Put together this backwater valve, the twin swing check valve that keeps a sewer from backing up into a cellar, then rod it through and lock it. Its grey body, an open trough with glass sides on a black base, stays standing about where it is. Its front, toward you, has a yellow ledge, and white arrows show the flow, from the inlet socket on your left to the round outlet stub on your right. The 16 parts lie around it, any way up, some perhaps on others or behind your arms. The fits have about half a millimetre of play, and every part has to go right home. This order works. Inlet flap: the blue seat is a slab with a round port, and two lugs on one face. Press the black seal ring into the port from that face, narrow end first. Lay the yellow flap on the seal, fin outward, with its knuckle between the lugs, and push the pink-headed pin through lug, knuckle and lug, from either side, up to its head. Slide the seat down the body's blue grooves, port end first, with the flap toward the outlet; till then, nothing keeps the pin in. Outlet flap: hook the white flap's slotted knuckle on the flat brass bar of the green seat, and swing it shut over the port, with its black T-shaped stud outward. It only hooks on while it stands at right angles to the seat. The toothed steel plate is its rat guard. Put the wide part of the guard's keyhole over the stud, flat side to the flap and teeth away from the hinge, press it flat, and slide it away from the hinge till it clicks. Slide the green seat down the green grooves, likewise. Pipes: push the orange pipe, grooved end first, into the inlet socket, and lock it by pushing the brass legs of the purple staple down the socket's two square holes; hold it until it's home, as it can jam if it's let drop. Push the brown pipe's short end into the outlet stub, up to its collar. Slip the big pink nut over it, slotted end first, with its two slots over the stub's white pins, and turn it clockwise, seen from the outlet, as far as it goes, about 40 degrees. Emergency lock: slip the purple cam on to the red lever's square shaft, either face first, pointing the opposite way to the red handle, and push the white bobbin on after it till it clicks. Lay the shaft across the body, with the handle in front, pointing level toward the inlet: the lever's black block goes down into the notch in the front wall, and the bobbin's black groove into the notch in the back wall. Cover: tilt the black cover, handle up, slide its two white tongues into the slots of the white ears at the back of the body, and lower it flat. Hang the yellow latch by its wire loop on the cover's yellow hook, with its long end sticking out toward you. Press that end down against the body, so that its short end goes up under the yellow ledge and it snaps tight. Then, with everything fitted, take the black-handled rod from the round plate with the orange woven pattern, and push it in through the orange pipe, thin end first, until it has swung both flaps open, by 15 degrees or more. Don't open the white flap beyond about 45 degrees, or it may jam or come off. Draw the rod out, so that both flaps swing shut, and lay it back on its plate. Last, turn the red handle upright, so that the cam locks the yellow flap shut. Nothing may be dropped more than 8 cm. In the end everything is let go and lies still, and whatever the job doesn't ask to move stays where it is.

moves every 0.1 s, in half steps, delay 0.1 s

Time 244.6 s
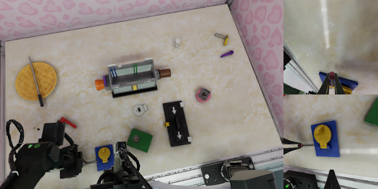C574 R477678230465591520594535505000 L447689236529594481486524596008

L497504495
hold
hold
hold
